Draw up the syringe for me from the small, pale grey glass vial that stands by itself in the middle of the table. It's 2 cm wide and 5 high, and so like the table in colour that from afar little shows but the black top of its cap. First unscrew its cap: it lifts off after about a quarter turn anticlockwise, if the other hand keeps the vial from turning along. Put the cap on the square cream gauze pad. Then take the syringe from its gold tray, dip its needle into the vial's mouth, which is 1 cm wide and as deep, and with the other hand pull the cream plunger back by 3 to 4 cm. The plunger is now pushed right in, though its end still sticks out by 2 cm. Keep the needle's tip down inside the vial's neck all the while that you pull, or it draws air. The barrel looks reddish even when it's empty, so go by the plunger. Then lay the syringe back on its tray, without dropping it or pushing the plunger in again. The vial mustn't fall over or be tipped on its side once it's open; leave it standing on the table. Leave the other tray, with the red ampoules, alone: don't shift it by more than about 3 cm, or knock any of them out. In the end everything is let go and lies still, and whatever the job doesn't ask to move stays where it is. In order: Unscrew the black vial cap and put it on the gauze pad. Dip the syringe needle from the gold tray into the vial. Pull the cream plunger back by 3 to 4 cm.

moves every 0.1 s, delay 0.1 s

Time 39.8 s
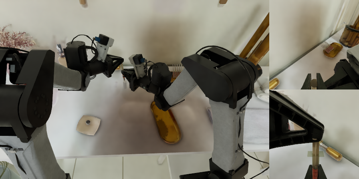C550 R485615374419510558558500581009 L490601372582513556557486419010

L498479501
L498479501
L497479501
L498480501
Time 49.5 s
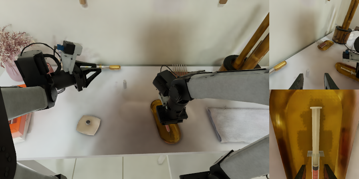C550 R532641323496600503598503519030 L469593349583509555556489418034

hold
R496490505502500501500
R493480510505500503500
R494468509505500503500
R495457508505500503500
R498446503505500503500
R501440498505500503500
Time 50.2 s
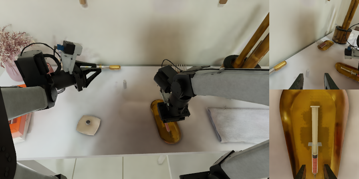C550 R532634322496600503598503519030 L469593349583509555556489418034

R501447498505500503500
R499456501506500504500
R499476501503500502500
R499488500
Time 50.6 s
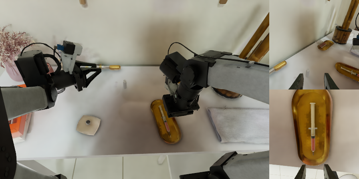C550 R534621319495600505598504518030 L469593349583509555556489418034

R499495500500500500500
R500497498
R501499497499500499500
R501499498
R501499498
R501499498
R501499498
R501499498
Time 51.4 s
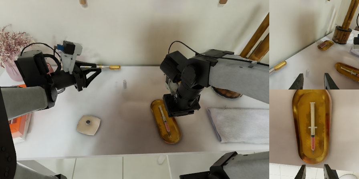C550 R534620319496600505598503518030 L469593349583509555556489418034

hold
hold
hold
hold
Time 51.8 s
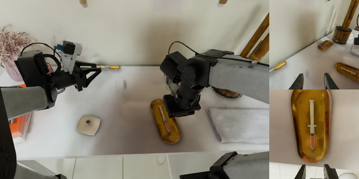C550 R534620318496600504598503518030 L469593349583509555556489418034

hold
hold
hold
hold
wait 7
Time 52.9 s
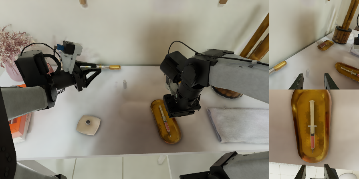C550 R534620319496600504598503518030 L469593349583509555556489418034

done
